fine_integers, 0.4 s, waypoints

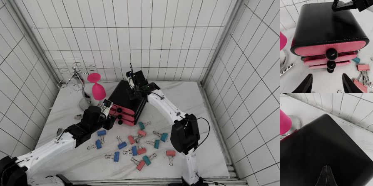R 487 -17 205, 60 35 -72, 51 -86 0, 0. L 340 95 176, 73 -41 -55, -49 -87 -1, 53. Camera -115 -57 901, 65 -1 -76, -1 -100 0
48661,-1723,20550,-26438,-7191,-10701,0,34001,9475,17613,24922,-6639,13404,5310

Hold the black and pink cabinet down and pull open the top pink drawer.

48584,-2567,18691,-26407,-7091,-10940,26,37164,6907,17221,24727,-6379,13940,5426
